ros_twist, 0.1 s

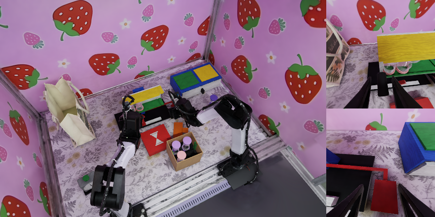R 435 -167 43, 83 5 -55, 5 -100 -2, 71. L 417 109 173, 89 -12 -43, -14 -99 0, 43. Camera -185 196 1096, 50 -24 -83, -43 -90 -1

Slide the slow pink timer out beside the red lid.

right_twist: {linear: {x: -0.002, y: 0.004, z: -0.008}, angular: {x: 0.00, y: 0.01, z: 0.03}}
right_gripper: {position: 0.072}
left_twist: {linear: {x: 0.000, y: 0.001, z: 0.004}, angular: {x: 0.00, y: 0.00, z: 0.00}}
left_gripper: {position: 0.045}
